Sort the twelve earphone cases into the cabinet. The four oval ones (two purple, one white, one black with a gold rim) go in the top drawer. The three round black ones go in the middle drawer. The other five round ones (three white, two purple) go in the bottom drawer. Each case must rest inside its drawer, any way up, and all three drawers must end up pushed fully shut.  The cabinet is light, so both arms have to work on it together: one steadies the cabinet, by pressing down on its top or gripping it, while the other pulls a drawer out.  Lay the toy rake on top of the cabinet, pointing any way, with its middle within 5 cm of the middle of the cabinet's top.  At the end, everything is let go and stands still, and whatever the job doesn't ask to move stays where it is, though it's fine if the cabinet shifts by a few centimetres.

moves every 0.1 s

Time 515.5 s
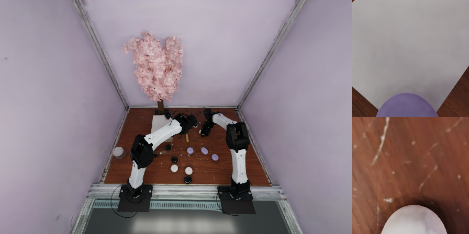C551 R557720379484599505537501593061 L486675361455571553576499565042

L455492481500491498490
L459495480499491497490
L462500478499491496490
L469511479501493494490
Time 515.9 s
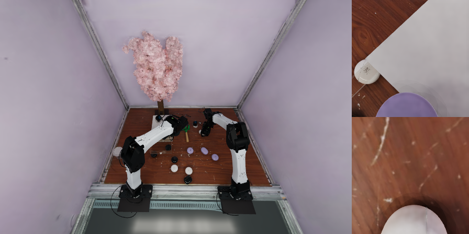C551 R557720379484599505537501593061 L471677355449572546570504571042

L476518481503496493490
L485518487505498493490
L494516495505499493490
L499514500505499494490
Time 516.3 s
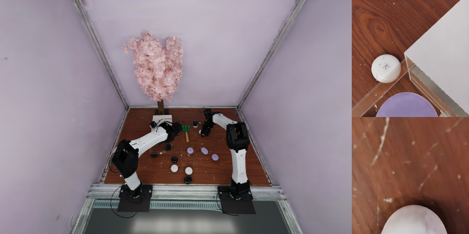C551 R557720379484599505537501593061 L464685350448573545568503573042

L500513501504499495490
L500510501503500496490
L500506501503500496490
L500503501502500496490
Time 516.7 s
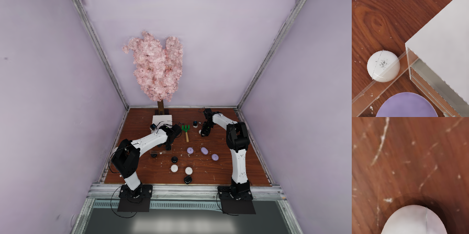C551 R557720379484599505537501593061 L464691350449573545568502573042

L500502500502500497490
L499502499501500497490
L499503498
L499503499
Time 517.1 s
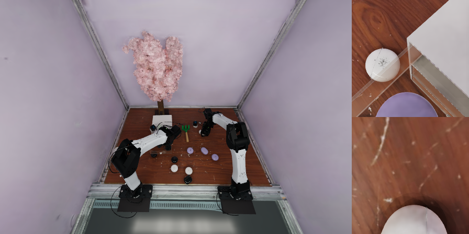C551 R557720379484599505537501593061 L463693350449573545568502573042

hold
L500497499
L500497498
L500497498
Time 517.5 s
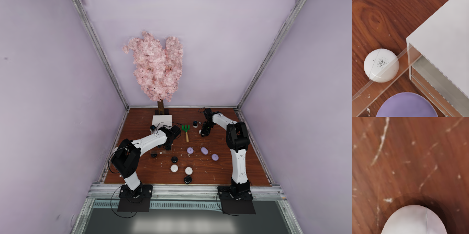C551 R557720379484599505537501593061 L463694350450573546568501573042

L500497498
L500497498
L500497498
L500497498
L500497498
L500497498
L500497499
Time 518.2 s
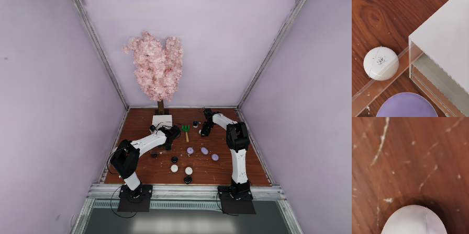C551 R557720379484599505537501593061 L463693350451574546568500573042

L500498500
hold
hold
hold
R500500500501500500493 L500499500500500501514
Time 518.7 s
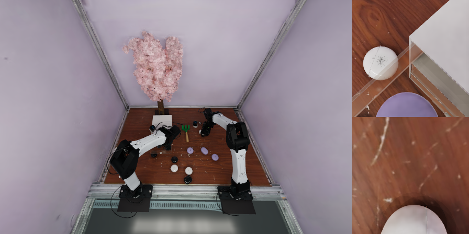C551 R557720379484599505537501593060 L463693350451574546568499573043

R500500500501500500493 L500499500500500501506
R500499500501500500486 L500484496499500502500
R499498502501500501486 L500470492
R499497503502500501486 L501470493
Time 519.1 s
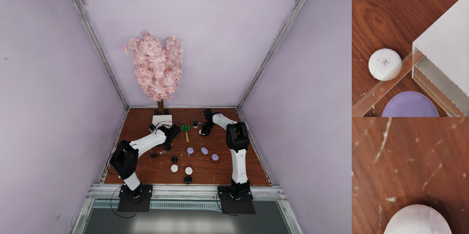C551 R557721379485599505537501593042 L463689349451574545568501573048

R499497502502500501486 L505467488501502501500
R499497503502500501486 L509468481501504501500
R499497502502500501486 L514468473502507501500
R499497502502500501493 L514468468504508501500
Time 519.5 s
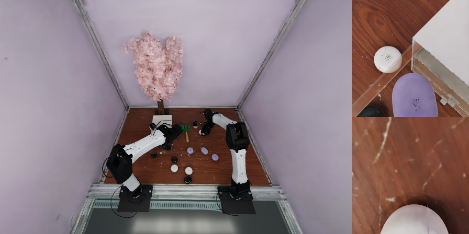C551 R557721379485599505537501593038 L466680343454574549573499569048

R496483498501500501493 L510474466503508501500
R494469495500500500493 L507479468503508502500
R492456492 L504484471503507503500
R483447491 L502489471502508503500
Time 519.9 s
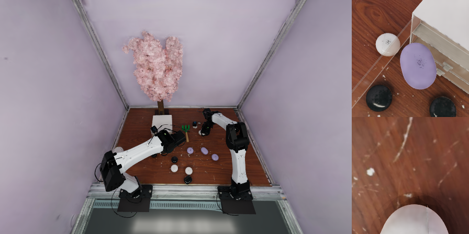C551 R555717376486599501536504593038 L471674333462574555580496560048

R477444490505501502490 L500493470501508504500
R474447487505501502490 L499494470501508504500
R472452485507499501490 L499495470501508503500
R472456486510497499490 L498497470501509503500
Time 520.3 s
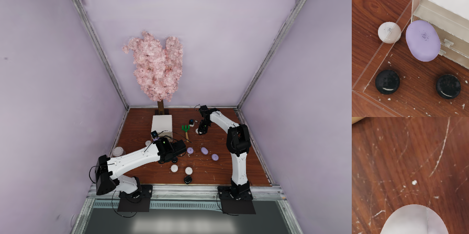C551 R546705372485599504534501594038 L472672323468574559586497550048

R472458486512495498490 L497497470500508503500
R471459485513495498490 L497501472500507503500
R472463485512495498490 L497505475500506503500
R472466485512496498490 L496510475499506503500
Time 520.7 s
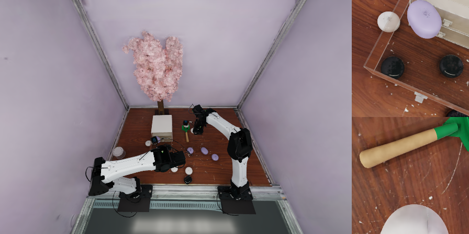C551 R535695366487598514526490596038 L472672315474574562591498541048

R483475492509498499490 L496507483499503502500
R482474492509499500490 L496508489
R479471492509499501490 L497510492
R473465490510499501490 L498514492500500502500
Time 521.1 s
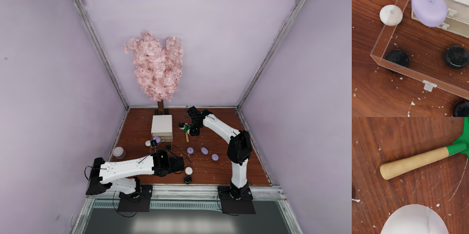C551 R528692361490598517521485597038 L471675311474574563592499538048

R477467493509499502490 L500511493
R475464494509500504490 L501509495
R475464494508501504490 L502508496
R470462492508501504490 L502509495
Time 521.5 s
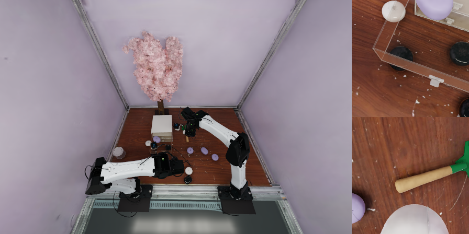C551 R519685357489597522518480596038 L471678310474573563593501538048

R463464488507500504490 L502508495
R462472487504501504490 L503506496
R465481488502502503490 L503506496
R465489491500504503490 L502504497
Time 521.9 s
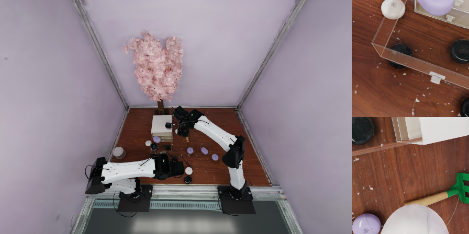C551 R506675352483595526517476596038 L471679309474573563593500538048

R463492492499504504490 L502504497
R461491493500504506490 L502503498
R459497493498505507490 L502502498
R459503494497506508490 L501502498
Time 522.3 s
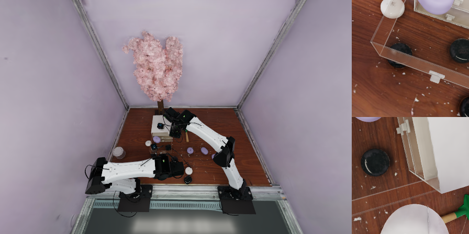C551 R493673349479594526520478595038 L471679309474573563593500538048

R461508496496506508490 L501502498
R466520500497505507490 L501502498
R470526504498503506490 L501502497
R472527508500502506490 L501502497
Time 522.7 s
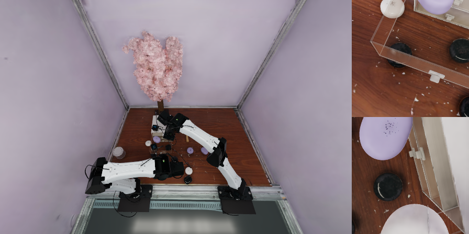C551 R484679347478594524524481595038 L471679309475573563593499538048

R475522510501502507490 L501502498
R481521509501501506490 L500502498
R486518507501501505490 L500502498
R489514506501500505490 L500502498
